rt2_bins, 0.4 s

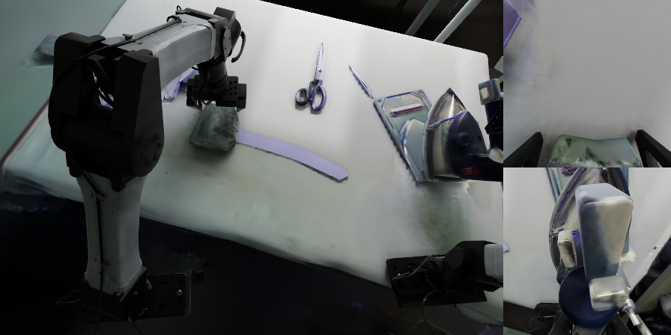R 246 -383 192, 3 2 -100, 2 -100 -2, 31. L 433 139 16, 8 -1 -100, -9 -100 0, 94. Camera 46 99 564, 36 -6 -93, -6 -100 4

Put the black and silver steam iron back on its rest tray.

0 128 126 97 128 136 130 255 128 128 128 128 128 128 0
